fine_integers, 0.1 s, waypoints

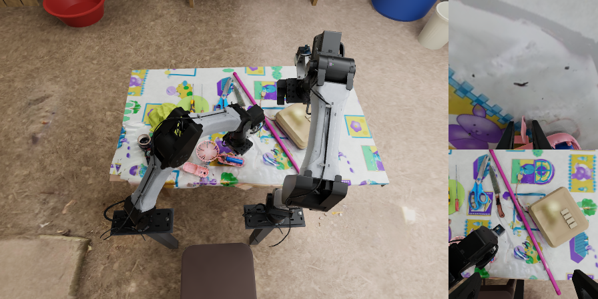R 277 -275 321, 48 0 -88, -1 -100 -1, 94. L 264 -118 11, 3 -3 -100, -74 -67 0, 20. Camera -190 -35 885, 47 -3 -88, -5 -100 1
27666,-27477,32057,-30373,237,-7751,9355,26368,-11803,1116,28561,-12588,570,1997

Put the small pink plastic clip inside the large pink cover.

27613,-27469,32098,-30384,332,-7755,9460,26423,-11802,1178,28571,-12582,569,749
